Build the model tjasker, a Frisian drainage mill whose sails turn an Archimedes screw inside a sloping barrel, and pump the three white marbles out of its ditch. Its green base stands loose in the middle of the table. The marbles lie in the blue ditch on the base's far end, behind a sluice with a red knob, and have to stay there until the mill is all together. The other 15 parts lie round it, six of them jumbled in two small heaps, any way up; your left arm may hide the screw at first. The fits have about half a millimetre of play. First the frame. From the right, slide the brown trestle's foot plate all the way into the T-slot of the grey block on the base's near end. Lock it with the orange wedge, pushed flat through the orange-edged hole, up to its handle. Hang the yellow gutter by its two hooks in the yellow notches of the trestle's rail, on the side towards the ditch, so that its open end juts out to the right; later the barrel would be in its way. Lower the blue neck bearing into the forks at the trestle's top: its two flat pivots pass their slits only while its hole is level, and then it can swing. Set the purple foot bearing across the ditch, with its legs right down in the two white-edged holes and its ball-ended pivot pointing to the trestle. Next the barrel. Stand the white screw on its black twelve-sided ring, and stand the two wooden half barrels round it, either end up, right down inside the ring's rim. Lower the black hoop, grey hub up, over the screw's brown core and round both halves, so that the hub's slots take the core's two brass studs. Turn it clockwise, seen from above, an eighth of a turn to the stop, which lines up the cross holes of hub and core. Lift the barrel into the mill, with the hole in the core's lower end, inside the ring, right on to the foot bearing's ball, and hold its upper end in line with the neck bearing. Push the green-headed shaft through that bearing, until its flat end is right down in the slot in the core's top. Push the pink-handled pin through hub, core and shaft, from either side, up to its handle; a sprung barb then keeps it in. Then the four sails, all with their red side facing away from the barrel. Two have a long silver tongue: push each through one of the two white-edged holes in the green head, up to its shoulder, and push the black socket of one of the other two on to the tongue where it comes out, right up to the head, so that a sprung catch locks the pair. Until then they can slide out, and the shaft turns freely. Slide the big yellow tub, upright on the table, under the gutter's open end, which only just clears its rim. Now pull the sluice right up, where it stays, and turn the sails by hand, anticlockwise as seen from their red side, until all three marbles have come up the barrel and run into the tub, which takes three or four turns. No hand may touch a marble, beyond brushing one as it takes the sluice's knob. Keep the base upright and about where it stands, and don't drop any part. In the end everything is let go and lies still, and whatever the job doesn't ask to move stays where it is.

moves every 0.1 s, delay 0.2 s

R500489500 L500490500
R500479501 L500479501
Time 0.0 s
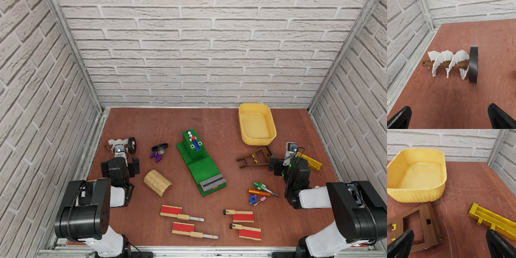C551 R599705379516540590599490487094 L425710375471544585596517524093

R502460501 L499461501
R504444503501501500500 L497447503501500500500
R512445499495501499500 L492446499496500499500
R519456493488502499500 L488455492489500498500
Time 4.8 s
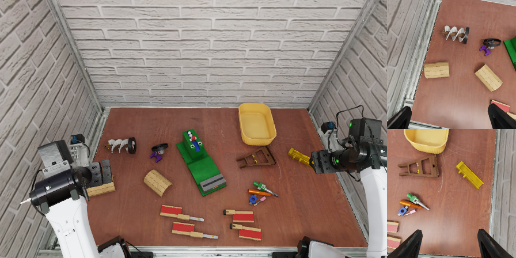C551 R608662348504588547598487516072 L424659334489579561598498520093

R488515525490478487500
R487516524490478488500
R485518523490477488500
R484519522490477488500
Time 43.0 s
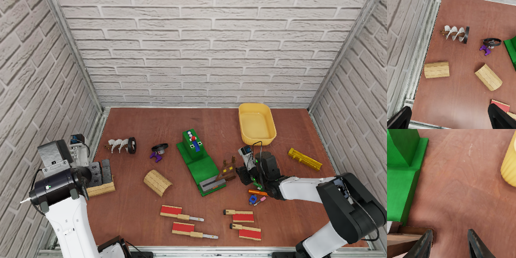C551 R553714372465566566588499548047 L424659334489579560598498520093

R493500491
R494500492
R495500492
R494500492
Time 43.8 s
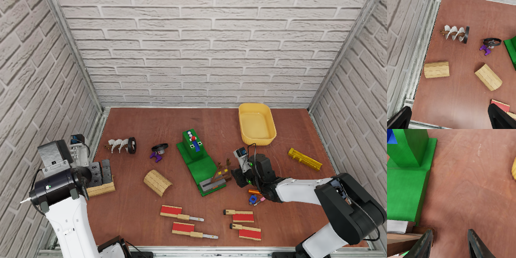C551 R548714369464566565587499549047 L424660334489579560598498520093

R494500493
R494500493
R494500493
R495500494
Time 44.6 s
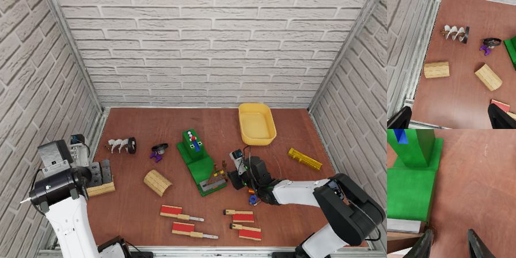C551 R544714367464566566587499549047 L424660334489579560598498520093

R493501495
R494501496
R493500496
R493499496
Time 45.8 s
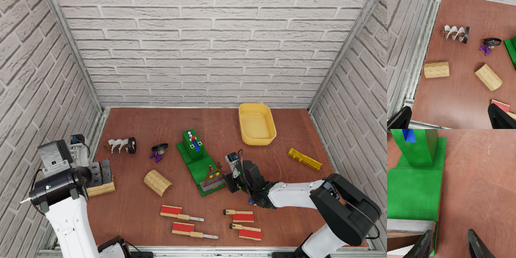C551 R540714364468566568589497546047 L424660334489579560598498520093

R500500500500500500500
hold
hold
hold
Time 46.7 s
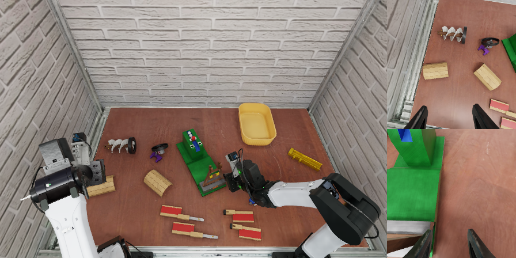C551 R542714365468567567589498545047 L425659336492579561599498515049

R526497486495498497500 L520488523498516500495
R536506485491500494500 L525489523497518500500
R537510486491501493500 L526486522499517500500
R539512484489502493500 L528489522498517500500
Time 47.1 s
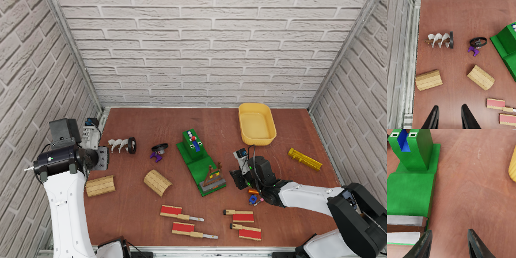C551 R548709365466566567589500546047 L430656346502581558600499498026

R541515481487502493500 L528493519497516500500
R547516480485503493500 L531492521497518500500
R546514476485504494500 L532494521497518499500
R543513472484503496500 L534495520497517499500
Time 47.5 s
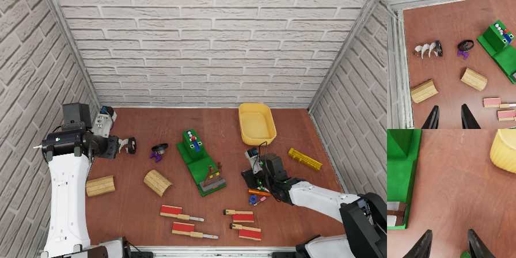C551 R561710364472574562592500540047 L438653355511582556598500481026

R541512470484503497500 L536496519497518499500
R528510475487501498500 L527496512498513499500
R525508472487501499500 L528497511497513499500
R526506468486502501500 L531498512497514499500
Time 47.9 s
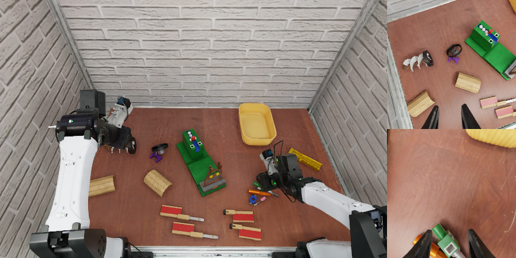C551 R576713359480582553595503532047 L447652363519584551594501465026

R533503466486504502500 L539498516497517499500
R523502473489502501500 L530501510497513499500
R517501469488501503500 L531502508497514499500
R516499464487502505500 L536502508497515499500
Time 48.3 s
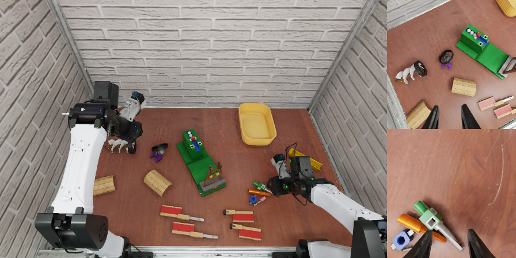C551 R586714352482588544597507524047 L455652369525585547588501452026

R520497461487504506500 L543501512497517499500
R516495459487505507500 L547505511496518500500
R510495456487504509500 L547507508496518500500
R507495455487504510500 L547507506496518500500
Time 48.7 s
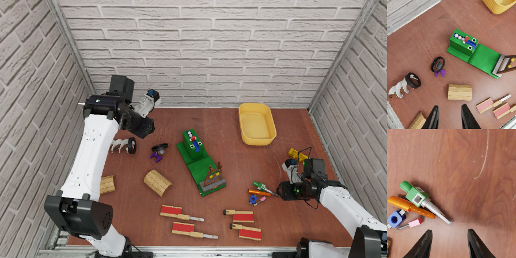C551 R593714344481591536598514516047 L465652373530585542580501440026

R503492455488505512500 L548507503496518500500
R498490456489505513500 L548508502496518500500
R494488457490505513500 L548510500495518500500
R491491468492502511500 L534508497496513499500
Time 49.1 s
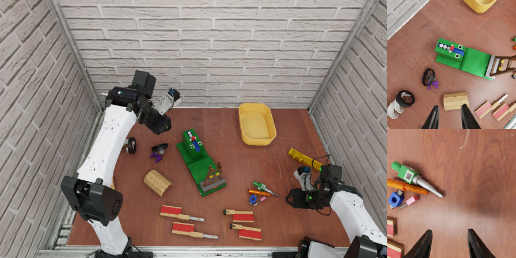C551 R599712333477593529597523504047 L479655377536586535569501427026

R494482478495501507500 L534509495496512499500
R499473486498502503500 L537510493496513500500
R505464490501505500500 L545512495496515500500
R502474490501503500500 L537511494495513500500
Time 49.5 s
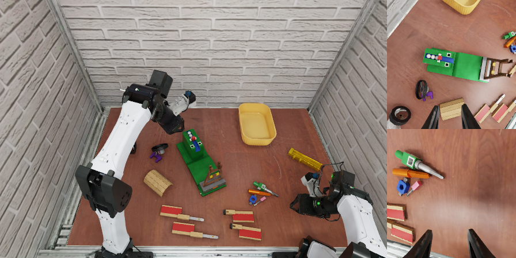C551 R600708326472593526595530495047 L490657379539587529559501419026

R501475494501501498500 L535513491495512500500
R503474499501500495500 L536512489495513500500
R508465506504501491500 L542513488496515500500
R506475503502501493500 L535512489496512500500
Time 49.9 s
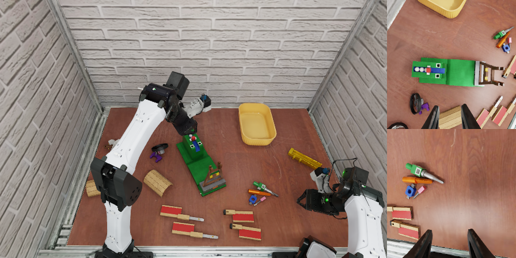C551 R603698327477592532596527492047 L501660379542588523548500412026

R506476501502502492500 L534515486495512500500
R507474500502504492500 L535514485495512500500
R510464504505504489500 L541515484496514500500
R507473501504504492500 L533513485495512500500
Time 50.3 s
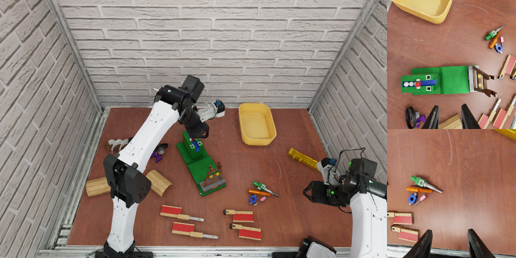C551 R606688331485591539598519493047 L512664377543588517537500407026

R506474499504504492500 L533516481495512501500
R506472498504505492500 L533516480495513501500
R508462501506505490500 L538518478495514501500
R506471499505505492500 L531516481495512501500
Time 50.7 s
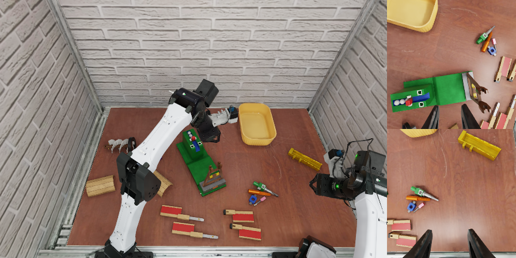C551 R609678334494589546599511491047 L522667375545589512527499404026

R505477496504505494500 L530518477494512501500
R504480494503505494500 L530519475494512501500
R505473496505505493500 L535519473495513501500
R503478496504504494500 L528516477495511501500
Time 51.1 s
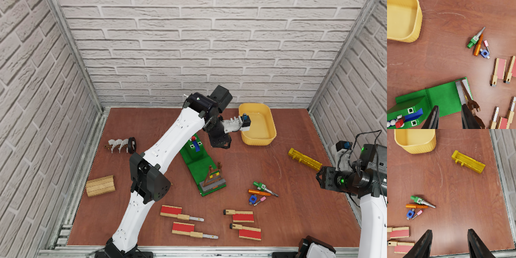C551 R611668336503585553599504488047 L532671371545589506516499401026

R503486495503504496500 L528520475495511502500
R502492493501503497500 L527523474495511502500
R502491494501503497500 L531526472495513502500
R501492494501502497500 L524522478495510501500
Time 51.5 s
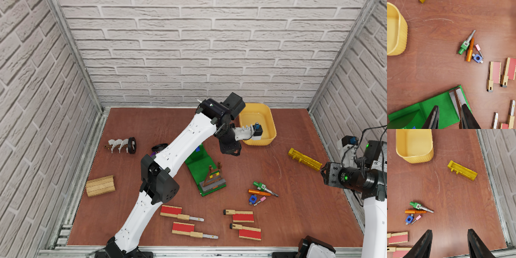C551 R612661337508581557599500486047 L542675366544590501505498400026

R501495495 L524528480495509501500
R500499494 L520533482495508501500
R500499495 L523540483496508500500
R500499495 L523543483497508499500
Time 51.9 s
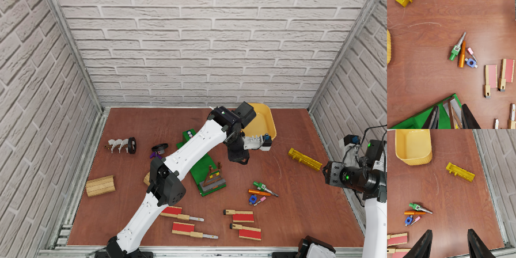C551 R612659336510581558599499485047 L549682360543590495496497400026

R500499495 L523538482498508497500
R500499496 L521529484500507496500
R500499497 L518513489501506494500
L515506490501505494500
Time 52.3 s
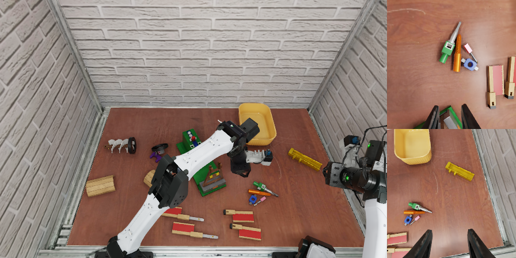C551 R612659336511581558599498484047 L552700356537592489491491401026

L512503490501504494500
L509504488500504495500
L508501487500504496500
L509496488500504495500
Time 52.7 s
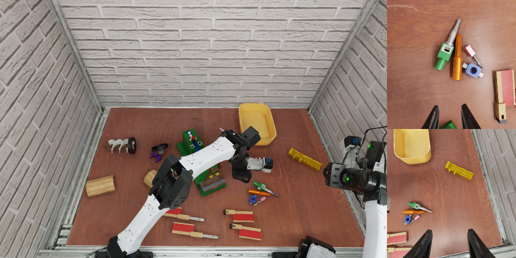C551 R612659335512581558599497484047 L555708355538592488488492401026

L508493488500504495500
L507493488499503496500
L506493488499503496500
L506494488499503497500
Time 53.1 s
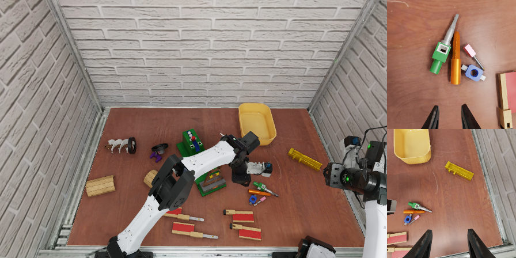C551 R612659335512581558599497484047 L555712354538592488486493401026

L505495487499503497500
L505491488499503497500
L504490489498503497500
L504487491499503497500
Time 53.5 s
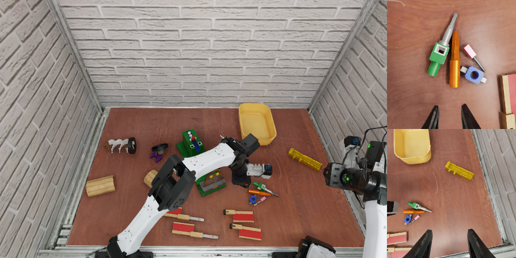C551 R612659335512581558599497484047 L556715353539591489486494401026

L504487491499503497500
L504487491498502497500
L503487490498502498500
L503488491498502498500
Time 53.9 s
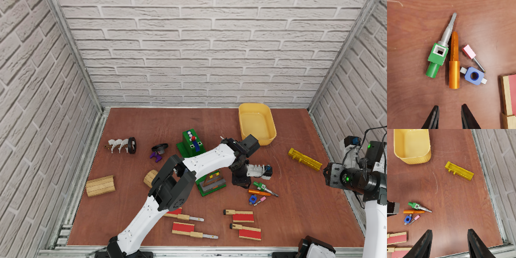C551 R612659335512581558599497484047 L556715353539591489485494401026

L501492492
L500497495
L499500498
hold
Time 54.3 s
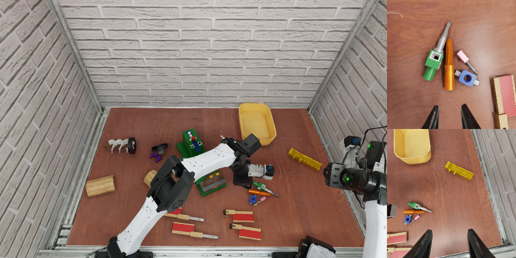C551 R612659335512581558599497484047 L557712351541590487483494402026

hold
hold
hold
hold
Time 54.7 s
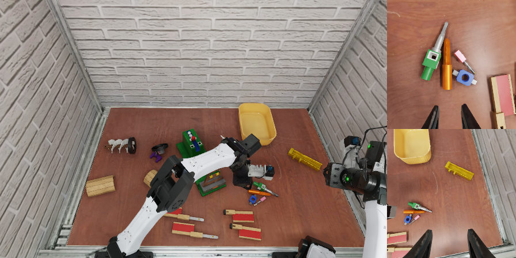C551 R612659335512581558599497484047 L557711350541590486483493402026

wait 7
L503508501
L506513502502500500500
L508518502
L506518501
L505523499
L503527499500499503500
L502530499500499504500
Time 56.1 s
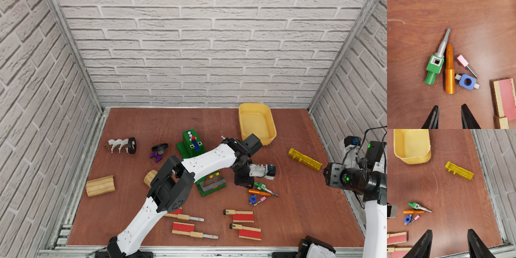C551 R612659335512581558599497484047 L559711351544589488482495402026

L501532499500498505500
L500534498499498505500
L500534498499498505500
L499531498499498505500
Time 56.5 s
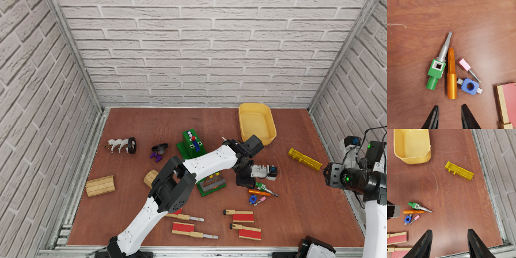C551 R612659335512581558599497484047 L561712351545589489482497402026

L498528498499498505500
L497526498498498505500
L497525498498498505500
L496525498498498505500
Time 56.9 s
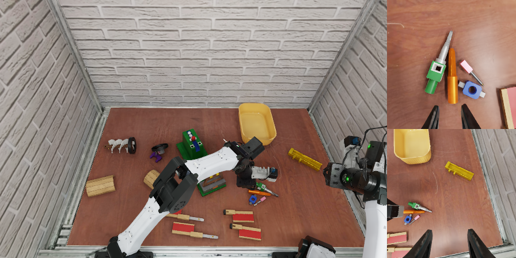C551 R612659335512581558599497484047 L562714351545589490482498402026

L496524498498498505500
L496520498498498504500
L497513498499499503500
L499505499
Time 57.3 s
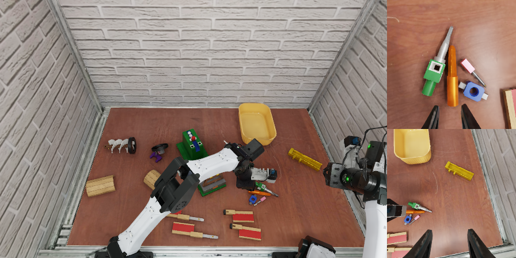C551 R612659335512581558599497484047 L561718351542590489483497402026

hold
hold
hold
hold
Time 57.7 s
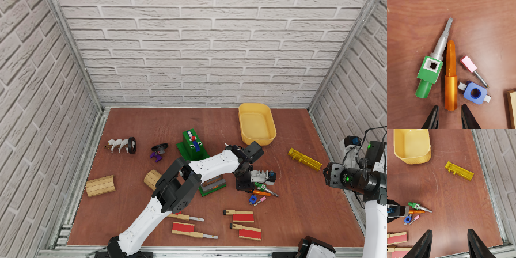C551 R612659335512581558599497484047 L561721351541591489484496401026

L500503500
L501507500
L502509500
L502510499
L501512499
L501511499
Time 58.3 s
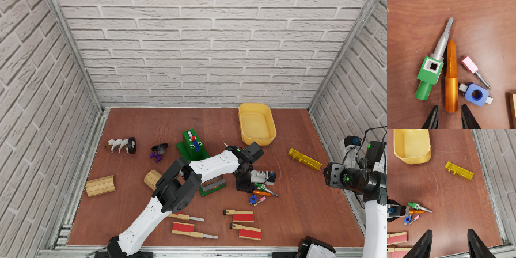C551 R612659335512581558599497484047 L561722351541591490484496401026

L501509500
L502508500
L501506500
L501505500
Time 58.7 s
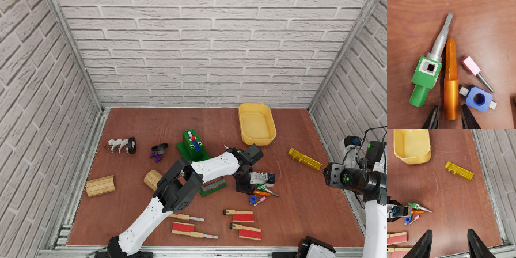C551 R612659335512581558599497484047 L561724350541591489483496401026

L500504500
L500503500
L500503499
L500503499
L500503500
hold
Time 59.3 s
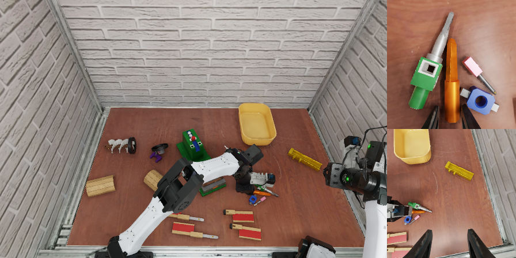C551 R612659335512581558599497484047 L562725350541591489483496401026

hold
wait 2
L500500500500500499495
L500500500500500499495
L500500500500500499490
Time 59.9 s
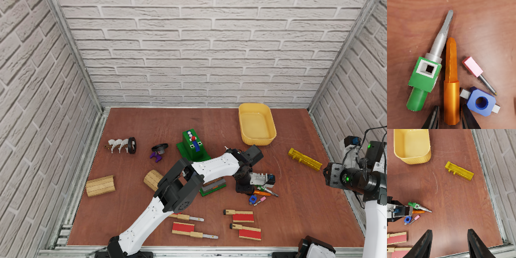C551 R612659335512581558599497484047 L562726350541591489483496401025

L498500499499500500490
L498500499499500501491
L497500498499500501492
L497500498499500501495
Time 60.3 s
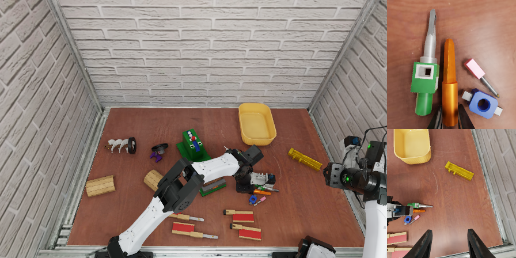C551 R612659335512581558599497484047 L562726351542590490483497401016

L497500498499500501495
L498500498499500501505
L498500498
L497500498
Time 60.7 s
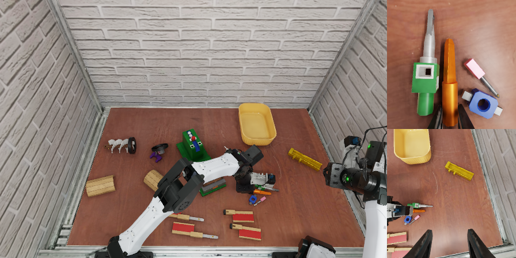C551 R612659335512581558599497484047 L562726351542590490483497401016

L498500499
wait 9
L499494499
L500488499
L499476503
L499465508501498499500
L500460523503495498500
L501458538505491495500
L502463541506491495500
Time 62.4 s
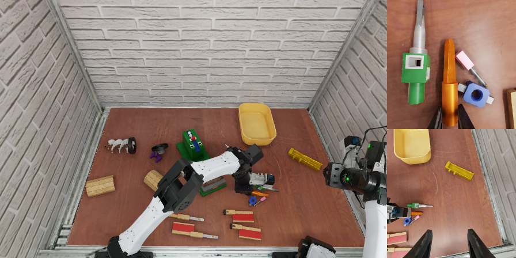C551 R612659335512581558599497484047 L559723349536592486484491402017

L497481545505489496500
L495497545505489498500
L495507544504489499500
L495510545505489499500
